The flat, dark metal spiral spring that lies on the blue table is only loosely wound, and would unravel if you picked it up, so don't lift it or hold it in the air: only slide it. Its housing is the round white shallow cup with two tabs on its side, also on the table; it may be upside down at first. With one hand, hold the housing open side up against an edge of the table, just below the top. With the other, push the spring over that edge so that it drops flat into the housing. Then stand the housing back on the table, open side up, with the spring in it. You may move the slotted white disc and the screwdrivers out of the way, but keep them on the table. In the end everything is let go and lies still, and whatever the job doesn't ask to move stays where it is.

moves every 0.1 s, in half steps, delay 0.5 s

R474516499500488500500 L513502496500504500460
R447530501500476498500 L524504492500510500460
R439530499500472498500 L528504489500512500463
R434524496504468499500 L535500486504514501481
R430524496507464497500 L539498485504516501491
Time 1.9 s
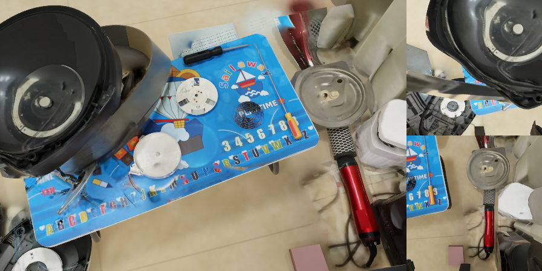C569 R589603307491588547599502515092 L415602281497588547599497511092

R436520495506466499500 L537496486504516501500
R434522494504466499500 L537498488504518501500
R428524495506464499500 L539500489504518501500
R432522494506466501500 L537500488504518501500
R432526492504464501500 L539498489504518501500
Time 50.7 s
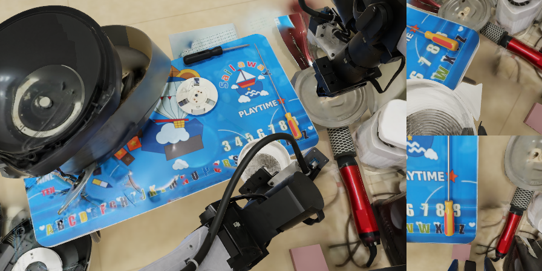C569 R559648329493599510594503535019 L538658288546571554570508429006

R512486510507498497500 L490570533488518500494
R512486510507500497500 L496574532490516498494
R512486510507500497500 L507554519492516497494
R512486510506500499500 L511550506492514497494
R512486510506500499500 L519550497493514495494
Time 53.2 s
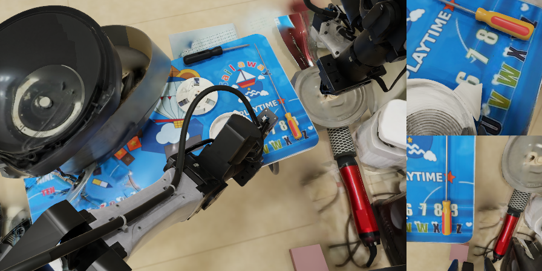C569 R560646330493599512593502536019 L525673309548574547569501427006

R501500504 L508502487495510495494
R501500504 L508502487495510495494
L508502489495508495494
L508502489495508495494
L508502489495508495494
L506502491494506497516
L503500494496504497516
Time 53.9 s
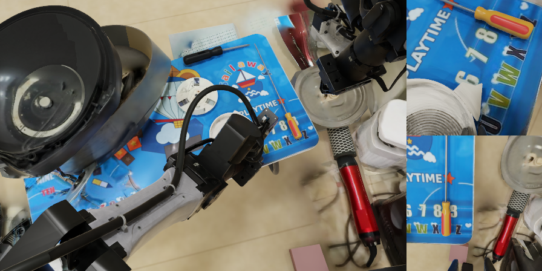C569 R560646330493599513593502536019 L525673309548574546568501427006

L503498496498502498512
L500496500500500500500
L502468500
L504438501
L508404503
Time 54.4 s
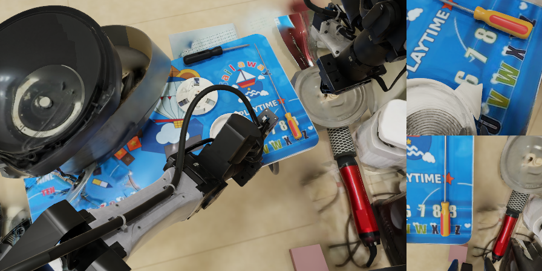C569 R560646330493599513593502536019 L525673309549575546568500427015

L513384506506502491500
L499390494506502491500
L485406479503502494500
L473420469
L470426466
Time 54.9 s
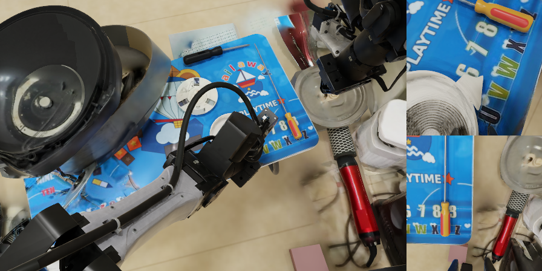C569 R560646330493599513593501536018 L524670308546577544568501427021

L480464476
L488502486
L492538490493502503500
L492552490493502505500
L494552491493502503500
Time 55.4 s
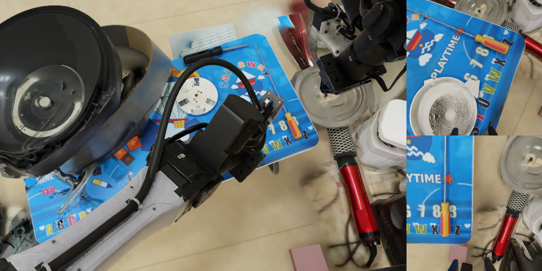C569 R560646330493599513593501536018 L521649305548575546569501427021

L494554491493502505500
L492552490491502504500
L494546491491502504500
L494546491491502504500
L494544491491502504500
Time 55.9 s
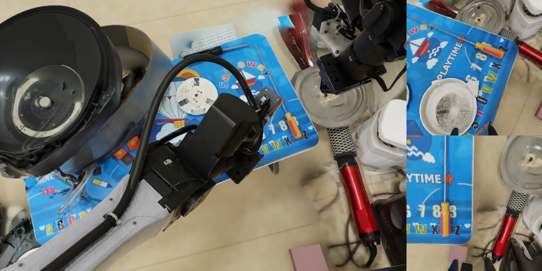C569 R560646330493599513593501536018 L520643304550572548569501427021

L494544491491502506500
L494542491491502506500
L494542491491502504500
L494542491491502504500
L494544491491502506500
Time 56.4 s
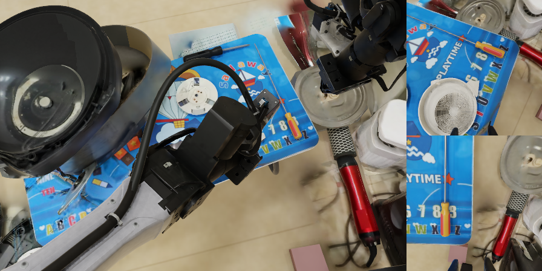C569 R560646330493599513593501536018 L520645304550571549569501427021

L494542491491502506500
L494542491491502504500
L494542491491502504500
L494542491491502504500
L494542491491502506500
L500500500500500500500
L500500500
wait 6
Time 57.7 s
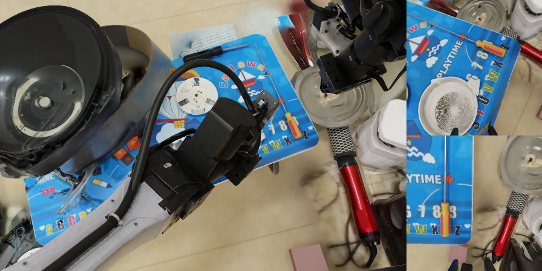C569 R560646331493599513593501536018 L520645304550571549569502428021

L500504498
L500504498
L499504496
L499504496
L499504496
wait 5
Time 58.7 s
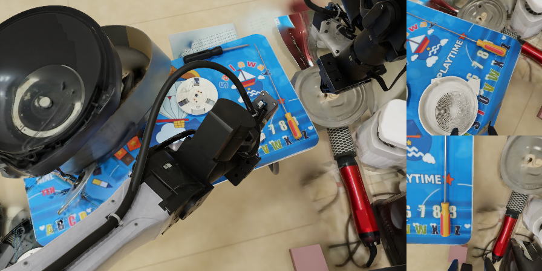C569 R560646331493599513593501536018 L520646304550571549569502428021

done
